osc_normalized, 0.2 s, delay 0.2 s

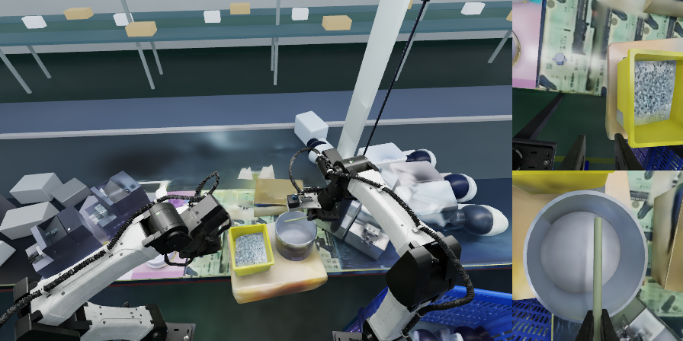R 300 -140 212, 4 35 -94, 99 14 10, 5. L 184 154 237, 39 -6 -92, 19 -97 15, 24. Camera -129 -4 849, 70 5 -71, 5 -100 -2

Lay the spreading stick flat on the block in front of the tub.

[-0.004, 0.002, 0.002, 0.000, 0.000, 0.000, 1.00, 0.000, 0.000, 0.000, 0.000, 0.000, 0.000, 0.46]
